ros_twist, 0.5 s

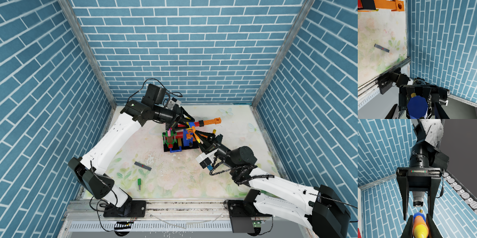R 208 -34 367, 45 81 36, 5 -43 90, 13. L 261 -7 376, 3 -89 -46, 6 -46 89, 42. Camera -123 35 861, 64 0 -77, 0 -100 -1

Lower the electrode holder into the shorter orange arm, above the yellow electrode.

right_twist: {linear: {x: 0.000, y: 0.000, z: 0.000}, angular: {x: 0.00, y: 0.00, z: 0.00}}
right_gripper: {position: 0.000}
left_twist: {linear: {x: 0.001, y: -0.010, z: -0.008}, angular: {x: 0.00, y: 0.00, z: 0.00}}
left_gripper: {position: 0.041}
